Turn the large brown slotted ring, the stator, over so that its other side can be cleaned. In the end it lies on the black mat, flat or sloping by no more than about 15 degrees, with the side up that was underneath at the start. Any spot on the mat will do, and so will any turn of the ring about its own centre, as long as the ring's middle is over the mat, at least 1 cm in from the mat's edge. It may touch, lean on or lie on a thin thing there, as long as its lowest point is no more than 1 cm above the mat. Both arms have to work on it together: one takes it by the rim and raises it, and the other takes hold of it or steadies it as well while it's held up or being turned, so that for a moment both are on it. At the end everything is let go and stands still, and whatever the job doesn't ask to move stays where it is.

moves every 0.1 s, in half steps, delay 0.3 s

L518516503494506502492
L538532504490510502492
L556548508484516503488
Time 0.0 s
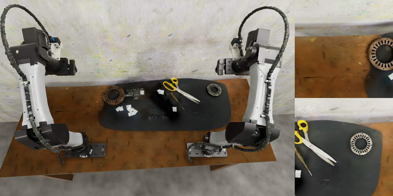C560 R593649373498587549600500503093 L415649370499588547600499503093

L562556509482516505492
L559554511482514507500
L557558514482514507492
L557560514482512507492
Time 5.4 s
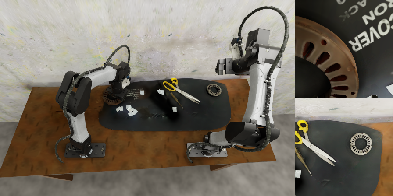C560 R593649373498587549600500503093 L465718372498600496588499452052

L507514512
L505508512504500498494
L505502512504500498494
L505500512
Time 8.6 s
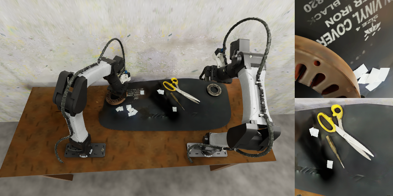C560 R574662370471588538596527509081 L472709371527595485587469462028

R416516492496492544492 L526388493506488458490
R426514491496492540500 L526394495508490462490
R422514491494492542500 L530388493506490458490
R418512494494492546500 L534386493506488452490
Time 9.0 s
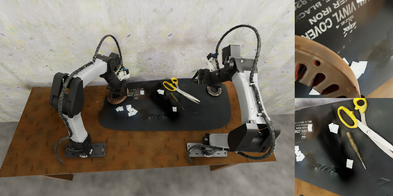C560 R564668368455583532589544510076 L475702370540590483584456468028

R430508491496492540500 L530394495506490456490
R426508491494492544492 L534388493508488452490
R420506494496492548492 L540386488506488446490
R432502493496492540495 L534398489508490454490
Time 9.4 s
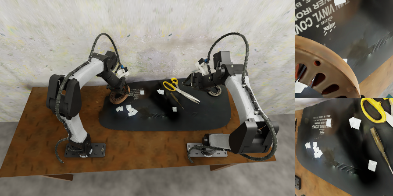C560 R553674367440576526580559511074 L478696369554583482579444475028

R430502493496492542495 L537396484506490448490
R426498497496490548500 L539394484503490442490
R416510492490488554494 L545386484501488434490
R414508492489486559500 L547378484503486430490
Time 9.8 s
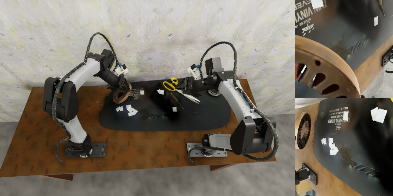C560 R544679365427565521568573509065 L481689368566574484572432482028

R418502500490486556494 L551372484505486426490
R424494501492488556495 L551366486507488424490
R434486503496488552495 L550366488509492424490
R442480503498488548500 L548366490511494425490
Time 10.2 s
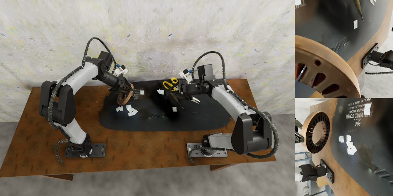C560 R533685363414549514551586506057 L485685366579560487560420494028

R450476506500488544500 L544368492515498431490
R456476504502488540500 L540366490519502435490
R462476500502490536500 L538362488525506439490
R468472497503490532500 L531362487529508441490
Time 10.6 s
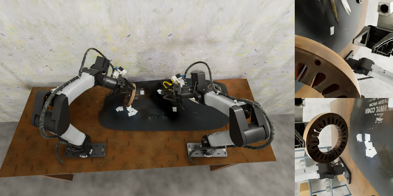C560 R523689363405531508531595501052 L489681365590542496543410509028

R476470497505492526500 L525368485534512450490
R480472497505492524500 L521368483536514452490
R480476495505492522500 L519370481540512454490
R482484493503492520500 L517376477542512458490
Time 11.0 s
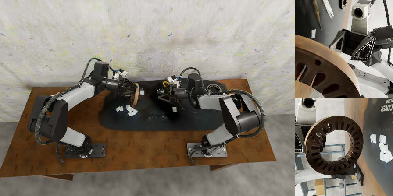C560 R518690363402517505517599498052 L492678366596528502527406519028

R484484491503492520500 L515380473540510460490
R486484491503492520500 L515378475542508460490
R490482490505492516500 L511382477544508464490
R494482490504494510500 L505388482547508470490
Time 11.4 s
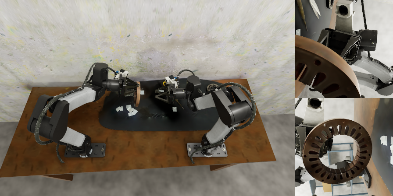C560 R515689364400508504508600497052 L495675366598518504516404522028

R498480490506496508500 L501396486547508474490
R498488490504496504500 L499404486547506478490
R498492490504496502500 L499410486545506480490
R498498490 L499414488543506480490
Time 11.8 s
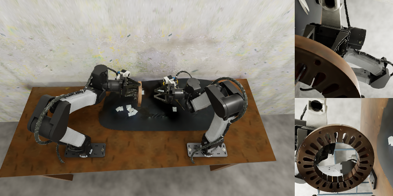C560 R514688364400502502502600497052 L496672365599510503509403523028

R500498492 L499418488543504482490
R500498494 L500424492541502484490
L500438496535500486490
L500456502528500489490
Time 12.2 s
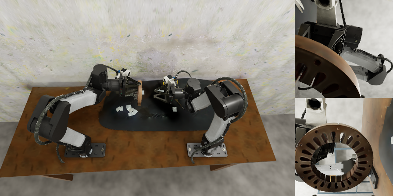C560 R514687363400501501501600498052 L497669364600507502507402520028

L502474508520498493490
L502482510514496495490
L503488512510496498490
L503492512508496498490
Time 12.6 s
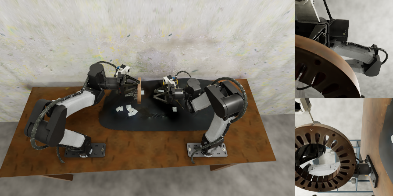C560 R513687363400501500501600498052 L496662362600502499502400509028

L503494512506496498490
L503496512
L502500510
L502504510
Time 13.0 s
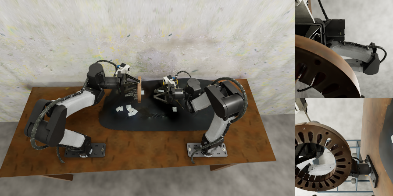C560 R513687363400501500501600499052 L496660362600501499501400505028

L500508506
L500508506
L500506502
hold
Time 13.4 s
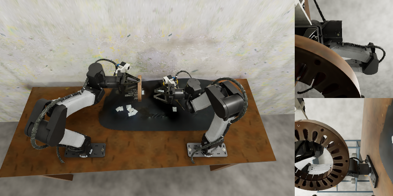C560 R513687363400501500501600499052 L497659363600500500500400502028

hold
hold
hold
R482500499
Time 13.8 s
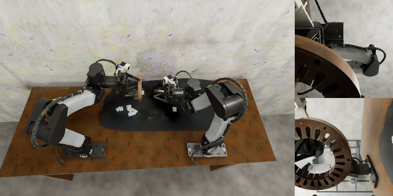C560 R513687363400501500501600499052 L497660363600500501500400503028

R464500498
R446500498
R440500509
R445500520498508500500
R453506526498510500500
R463510528496510498500
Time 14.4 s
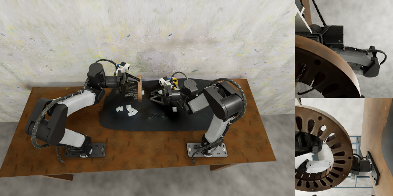C560 R508686359400501496501600500052 L497660363600500501500400503028

R469510525494510498500
R473508523496508498500
R475510521496508498500
R475512521494506498500
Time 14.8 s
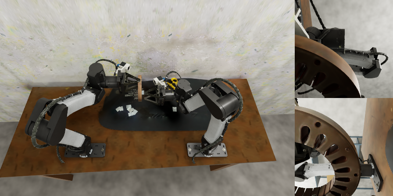C560 R501686359400500496500600501052 L497660363600500501500400503028

R477512521494506498500
R477512521496506498500
R483510521496506498500
R487510519496506498500
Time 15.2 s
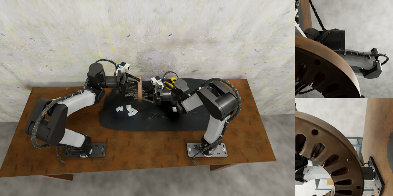C560 R497686359400500497500600501052 L497660363600500501500400503028

R493510518496506498500
R493510518496506498500
R493510518496506498500
R495510516496504498500
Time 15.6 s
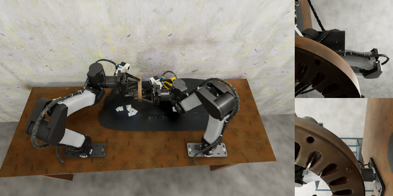C560 R496686360400500497500600501052 L497660363600500501500400503028

R495508514
R498506508
R498502506
hold
